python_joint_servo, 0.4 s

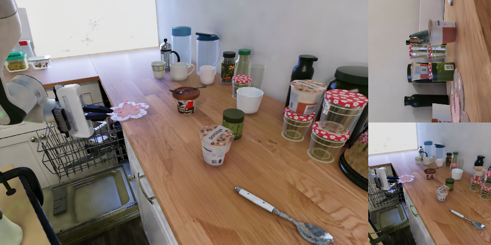R joints 15 20 35 -146 -84 75 -59, 412 91 48, 63 -78 1, 0 -1 -100, 3. Camera 129 -542 384, 62 59 -51, 68 -73 -2
arm.servo_j([0.269, 0.347, 0.606, -2.546, -1.460, 1.302, -1.033])
arm.gripper.move(0.003)

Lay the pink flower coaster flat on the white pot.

arm.servo_j([0.055, -0.028, 0.500, -2.687, -1.460, 1.548, -1.240])
arm.gripper.move(0.000)
